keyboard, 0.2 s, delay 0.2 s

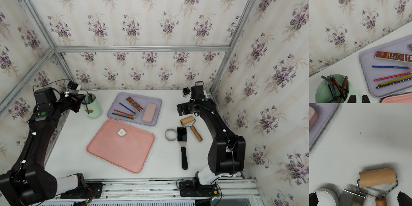R 196 692 545, -15 82 55, 96 -1 27, 84. L -381 561 523, 35 37 86, 86 23 -45, 5. Camera 878, 1 76 65, 100 -1 0

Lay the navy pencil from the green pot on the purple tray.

L> d15 f12 w4 k1 e3 j4 x5
